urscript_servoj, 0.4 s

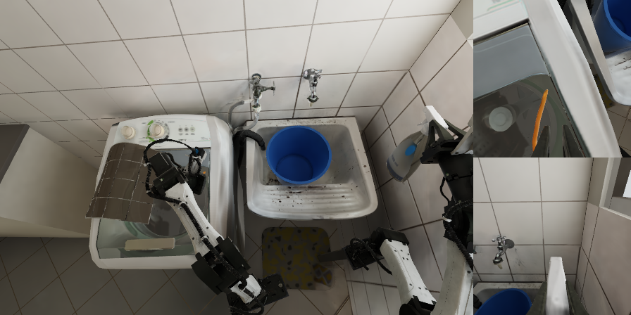R joints -34 38 65 -27 -14 0, 221 -328 729, 94 -34 0, -34 -94 0, 18. L joints 17 107 102 -67 25 55, 418 286 474, 38 -33 -86, -66 -75 0, 13. Camera 68 187 1217, 45 -6 -89, -32 -94 -10
servoj([-0.5961, 0.6618, 1.1341, -0.4762, -0.2433, 0.0055]) # right
rq_move(207) # right
servoj([0.3045, 1.8762, 1.7760, -1.1738, 0.4419, 0.9559]) # left
rq_move(220) # left

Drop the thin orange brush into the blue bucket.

rq_move(253) # right
servoj([0.3912, 1.9549, 1.8484, -1.2457, 0.3555, 1.1156]) # left
rq_move(185) # left
